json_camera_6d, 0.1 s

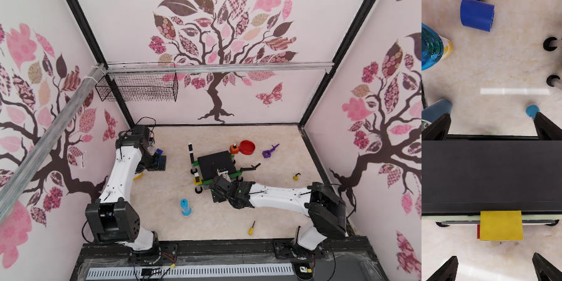R 59 226 845, -17 7 98, 96 -22 18, 88. L -261 125 802, -1 48 88, 100 -2 2, 94. Camera 888, -1 -64 -77
{"right": {"position": [0.059, 0.226, 0.845], "rotation": [-0.227, -0.973, 0.028, 0.958, -0.218, 0.184], "gripper": 0.088}, "left": {"position": [-0.261, 0.125, 0.802], "rotation": [-0.032, -0.879, 0.475, 0.999, -0.025, 0.022], "gripper": 0.094}}

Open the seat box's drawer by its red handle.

{"right": {"position": [0.062, 0.227, 0.847], "rotation": [-0.224, -0.974, 0.017, 0.961, -0.218, 0.169], "gripper": 0.088}, "left": {"position": [-0.261, 0.125, 0.802], "rotation": [-0.032, -0.880, 0.474, 0.999, -0.025, 0.022], "gripper": 0.094}}
